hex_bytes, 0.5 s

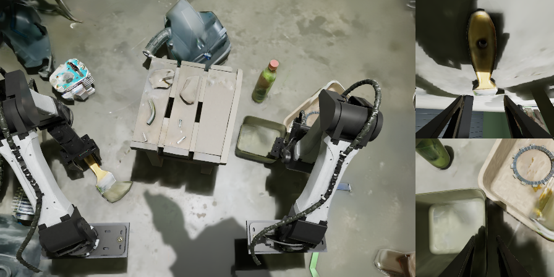R 336 946 310, 13 88 46, 94 4 -33, 36. L -342 954 238, 26 90 -35, 78 2 63, 67. Camera 1020, 6 94 33, 100 -7 0

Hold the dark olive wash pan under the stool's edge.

79E80788D7FA7ED7FD98A8617EF9187F57FB802493
